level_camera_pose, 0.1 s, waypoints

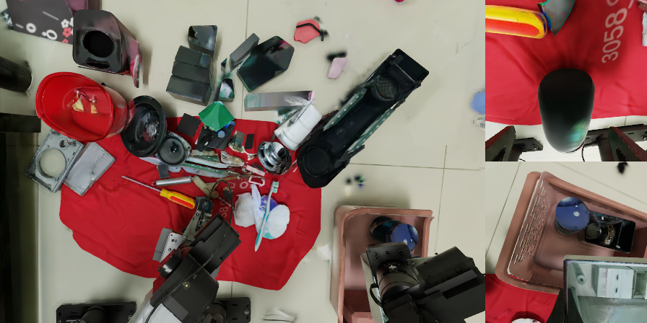R 339 479 -232, 48 87 -7, 23 -20 -95, 2. L -69 598 -241, -8 98 -19, 95 1 -32, 92. Camera 693, 9 99 -7, 100 -9 0
R585620192548587493523480405002 L483650190492598481595501468092

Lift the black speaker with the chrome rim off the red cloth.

R586624190546588487522475406000 L483649189493598481595501468092
